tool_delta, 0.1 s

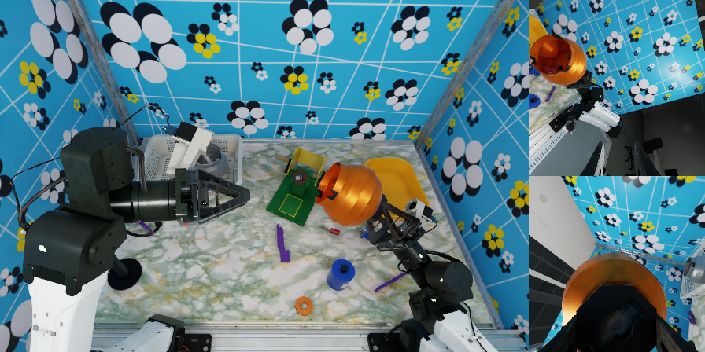R 266 563 355, -59 -41 69, -20 91 37, 66. L -28 358 246, 98 14 16, 19 -90 -39, 29. Camera 876, 2 78 62, 100 -2 0

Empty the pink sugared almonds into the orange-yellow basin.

R519476490510505488459 L492466505509496482501
